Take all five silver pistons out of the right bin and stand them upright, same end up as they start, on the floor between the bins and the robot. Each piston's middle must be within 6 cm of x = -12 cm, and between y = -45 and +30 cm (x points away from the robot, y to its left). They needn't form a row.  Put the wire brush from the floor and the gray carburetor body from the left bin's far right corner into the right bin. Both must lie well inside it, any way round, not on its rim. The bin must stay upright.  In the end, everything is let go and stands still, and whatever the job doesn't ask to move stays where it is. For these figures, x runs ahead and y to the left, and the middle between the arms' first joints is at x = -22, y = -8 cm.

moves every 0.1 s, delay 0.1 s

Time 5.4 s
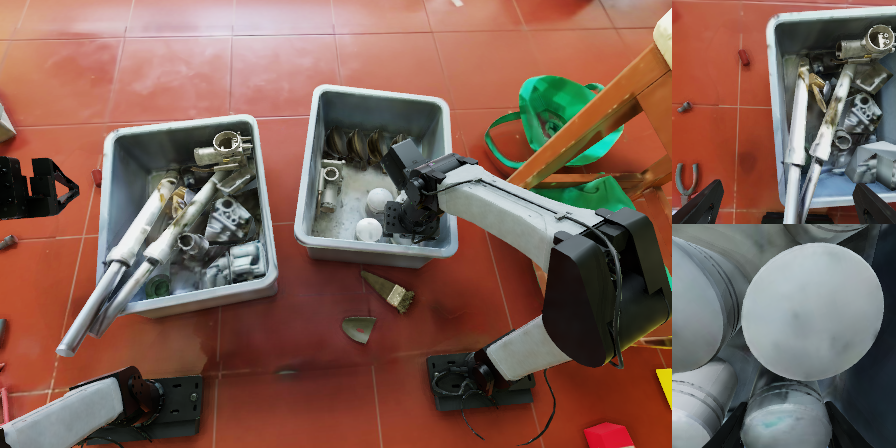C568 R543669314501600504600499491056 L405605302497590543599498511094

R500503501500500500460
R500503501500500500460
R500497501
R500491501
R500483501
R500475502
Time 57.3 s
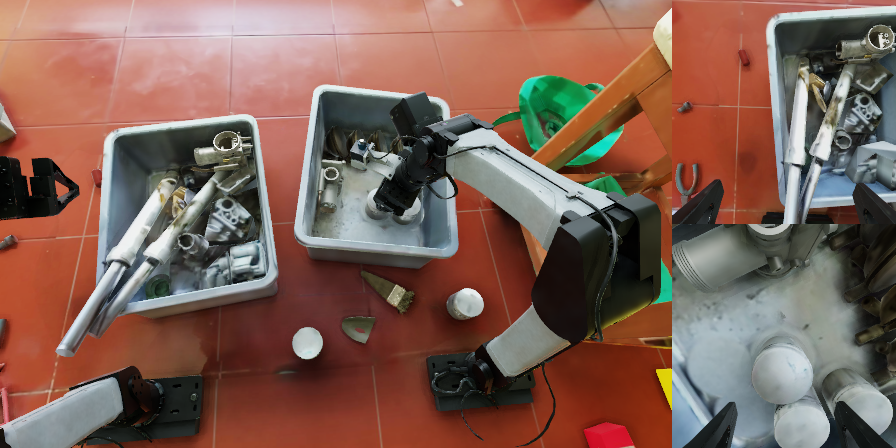C568 R533658333480597515547496588073 L405605302497590543599498511094

R493507505501497502500
R494505504502498502500
R494504504502498502500
R494504504
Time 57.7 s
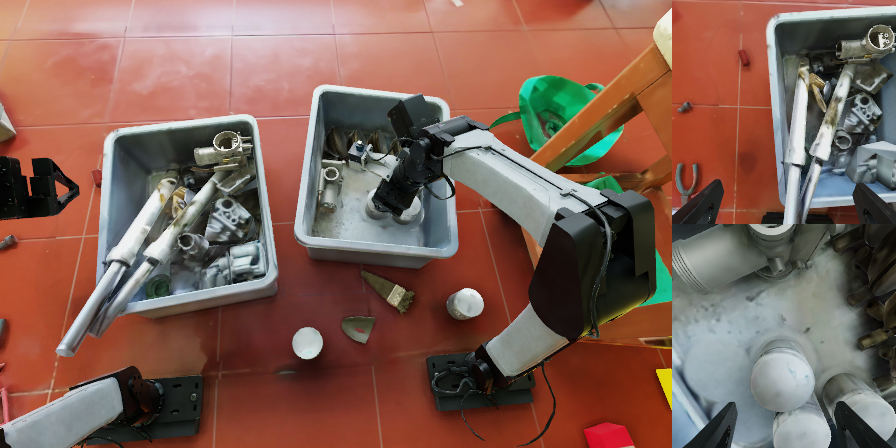C568 R533660333480597514547496588073 L405605302497590543599498511094

R494502505502498502500
R494502504
R496502502
R497502500
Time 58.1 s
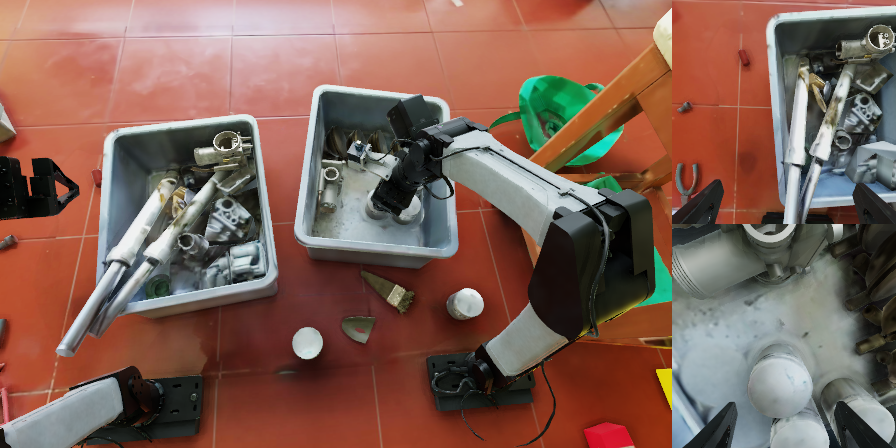C568 R532660334479596516545495589073 L405605302497590543599498511094

hold
hold
hold
hold
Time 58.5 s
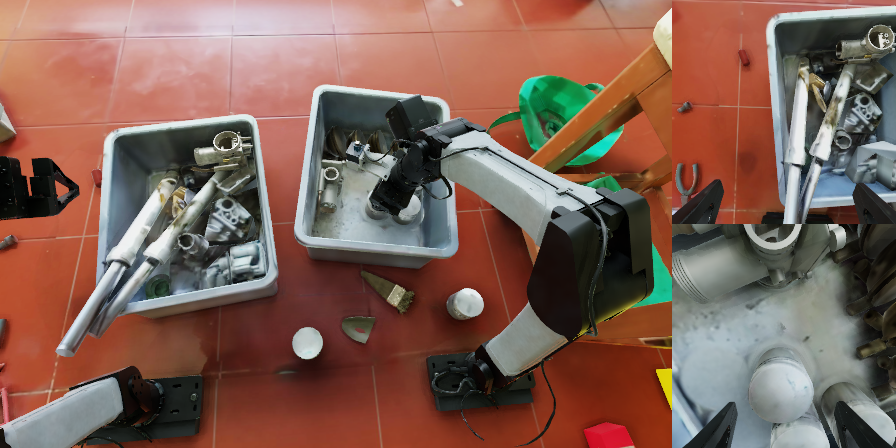C568 R531660334478596516545496589073 L405605302497590543599498511094

hold
R498508499498500499505
R496516499496500498505
R496524499494500497500
R498526500494501497500
R499518503497501498500
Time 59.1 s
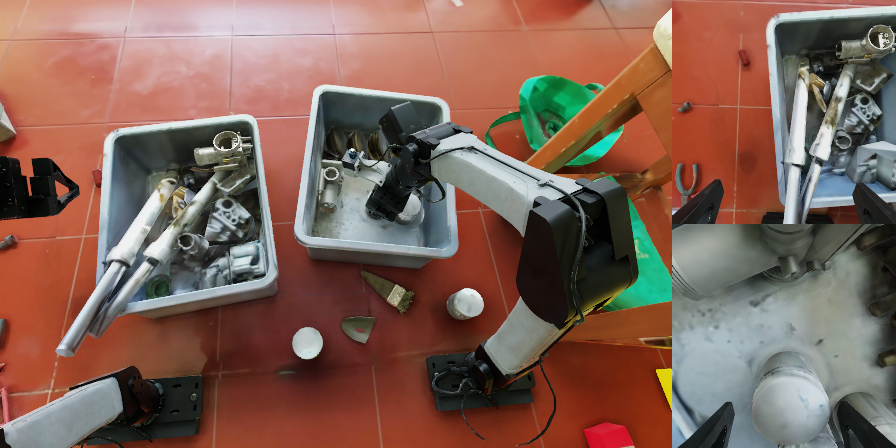C568 R531668333481598508544501590077 L405605302497590543599498511094

R499510505499501499500
R499503505
R499500505
R500498505501502499460
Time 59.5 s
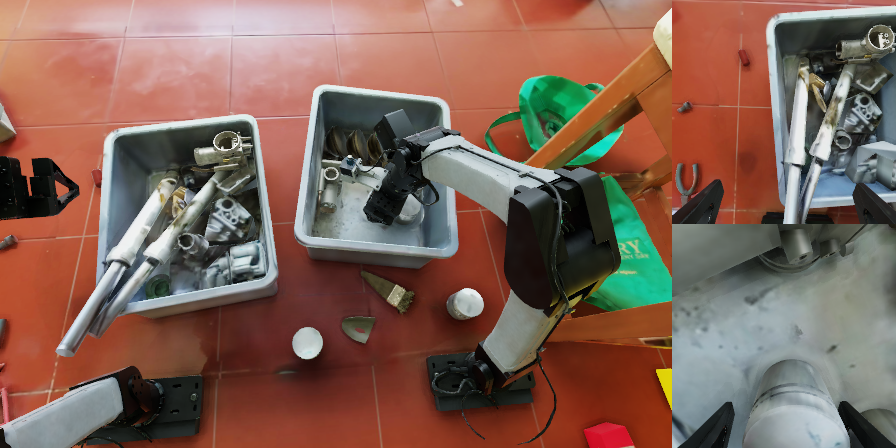C568 R531672333482598507544502590077 L405605302497590543599498511094

R500498504501502499460
R500498503500502499460
R500498503500501499460
R500498503500501499460
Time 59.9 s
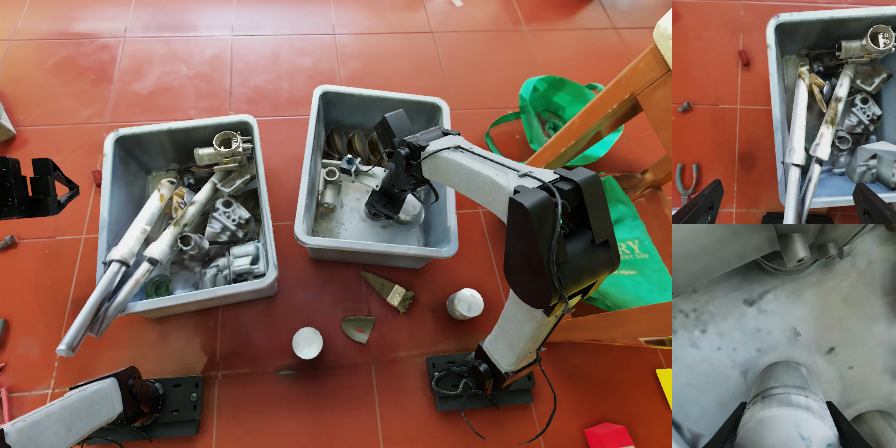C568 R530672333482598507544502590056 L405605302497590543599498511094

R500498503501501499460
R501493502
R501488502
R501480502
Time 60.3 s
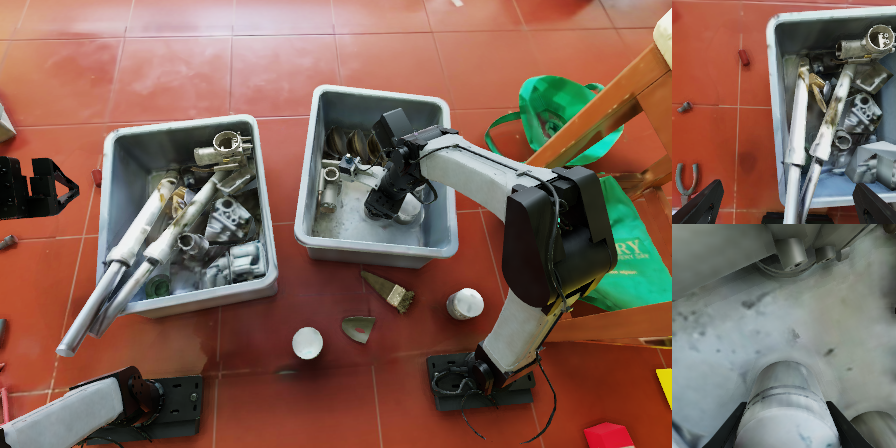C568 R530671334483598507544502590056 L405605302497590543599498511094

R501473502
R501462501
R501452500
R501458500
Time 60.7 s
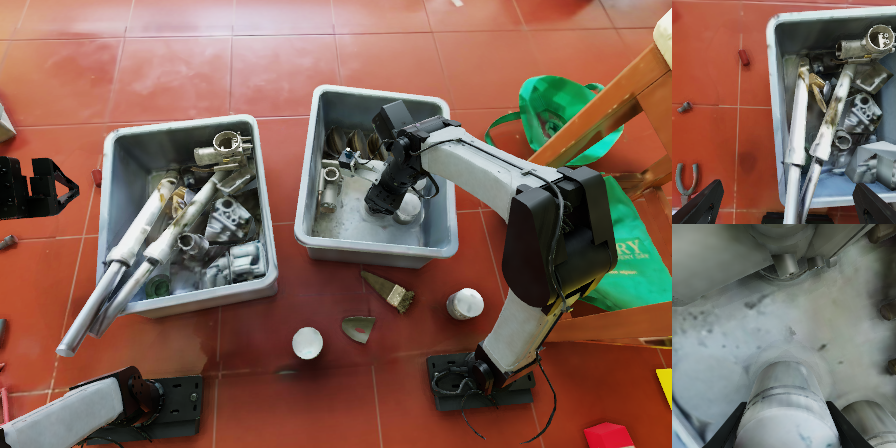C568 R530664335483598506544502590056 L405605302497590543599498511094

R502468498
R503480496
R503486496
R502486498
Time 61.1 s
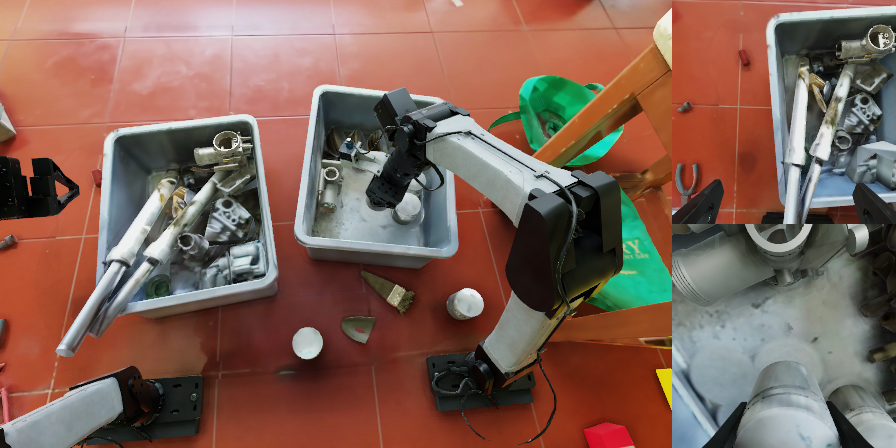C568 R530661334484599505544503590056 L405605302497590543599498511094

R501486500503500501490
R501486501503500502490
R500490501
R500495501
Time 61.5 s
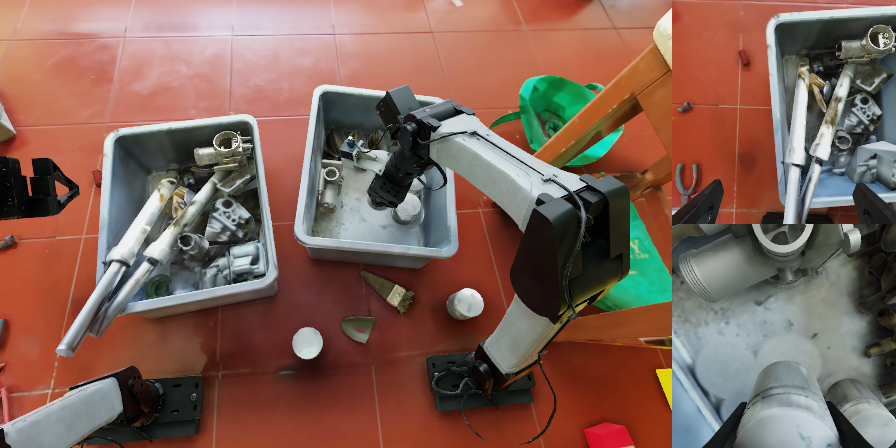C568 R530657334483598508544501590056 L405605302497590543599498511094

hold
hold
hold
R499488500
R498476499501500501490
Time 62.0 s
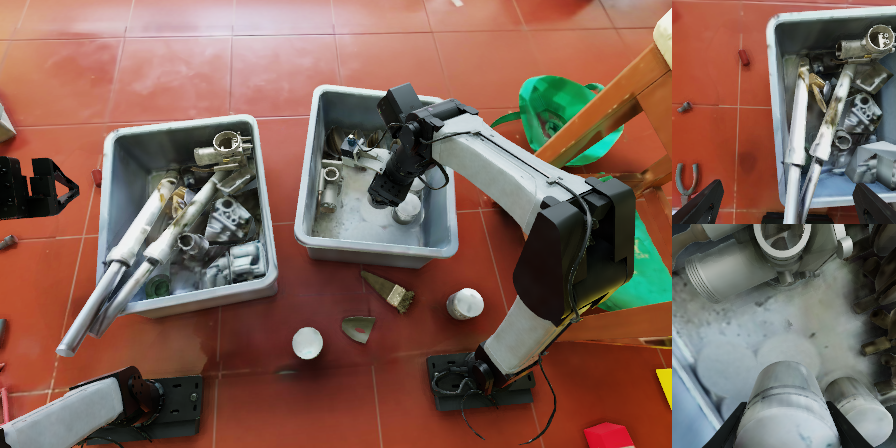C568 R530657334483598508544501590056 L405605302497590543599498511094

R490455492502500502490
R485441483503500503490
R473439468502499503490
R467445456501499502490
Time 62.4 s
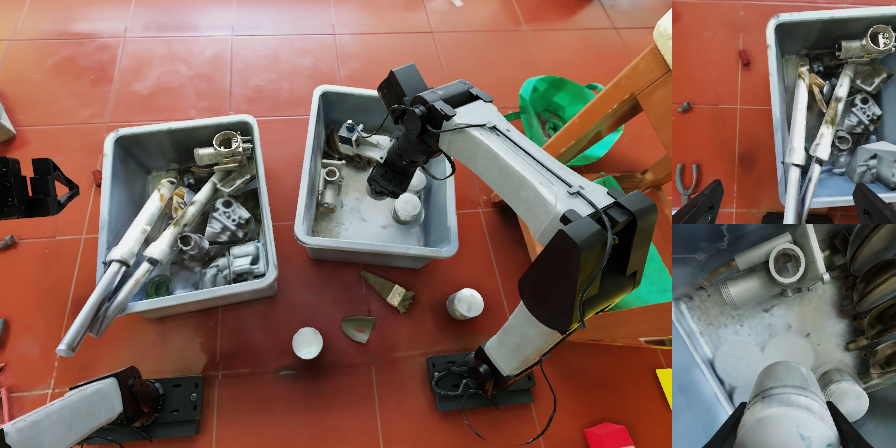C568 R526640332479597513543498590056 L405605302497590543599498511094

R468465454
R473481458497502499490
R478490466497504499490
R478493469498504499490
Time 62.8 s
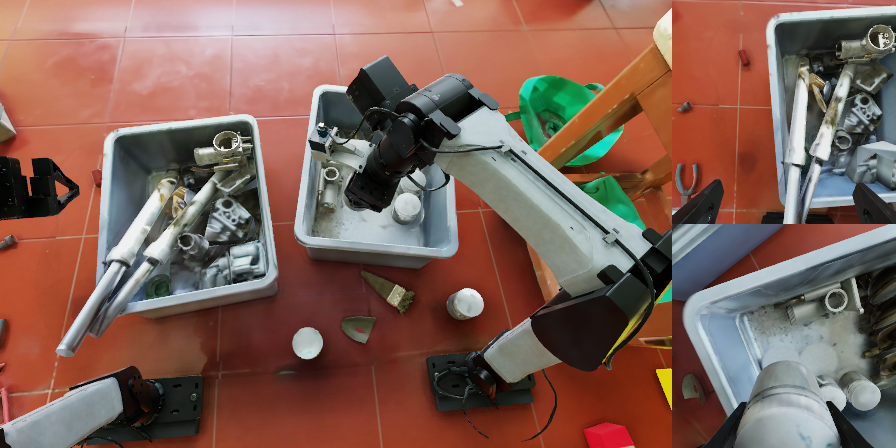C568 R514630317477597511539499592056 L405605302497590543599498511094

R475491470500504500490
R473490470501504501490
R472491471501504501490
R473493472501504501490
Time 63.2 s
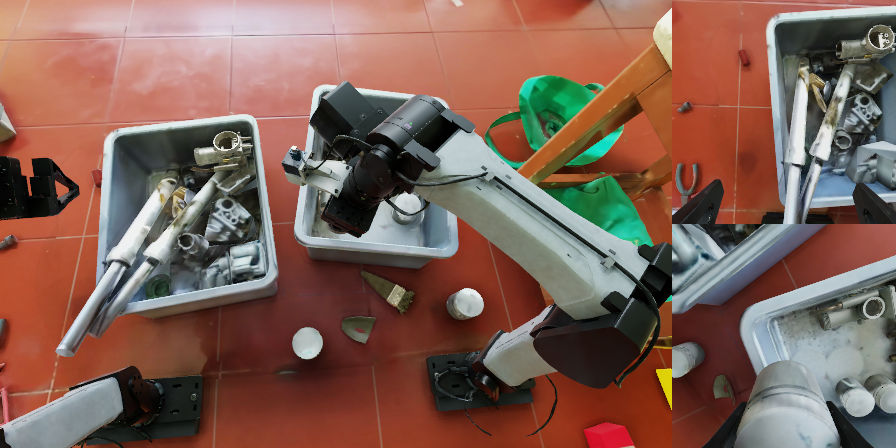C568 R505628305477597509539501592056 L405605302497590543599498511094

R473495473501504501490
R472498472501504501490
R471499472501504501490
R470500474501504501490
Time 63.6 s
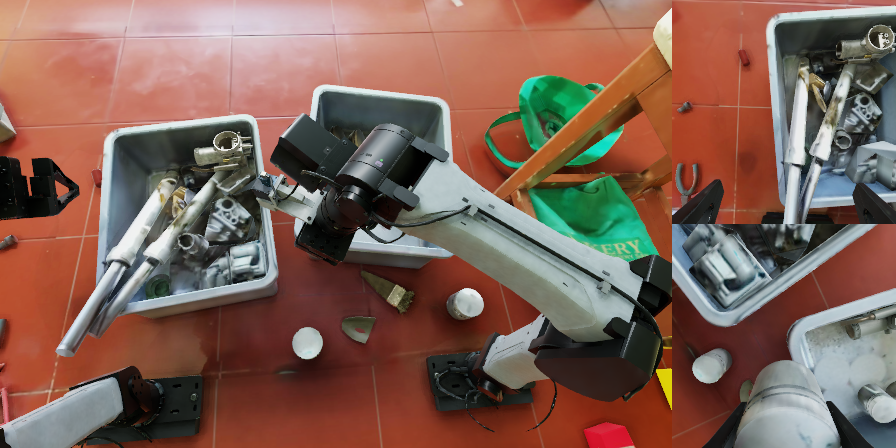C568 R495626292475596509538501593056 L405605302497590543599498511094

R469504475501504501490
R468509475500504500490
R467514475500503499490
R465516476500503499490
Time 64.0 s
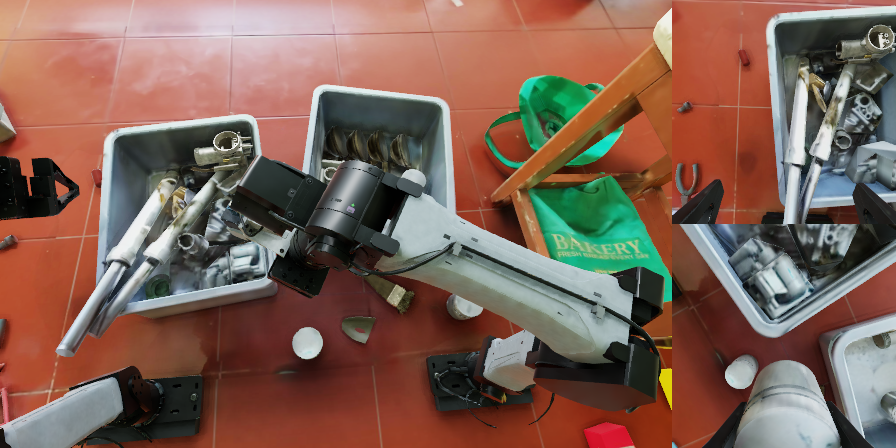C568 R488626282474596507537503593056 L405605302497590543599498511094

R465517476501503500490
R465517477501504501490
R465520477502504501490
R464523478502504501490
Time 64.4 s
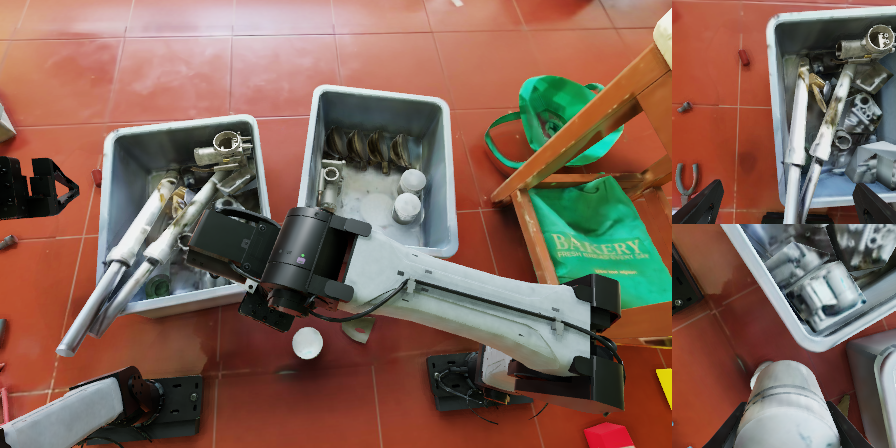C568 R479630272475597506537504593056 L405605302497590543599498511094

R463526478502503501490
R465531480502503500490
R467534482502503500490
R468536483502503500490
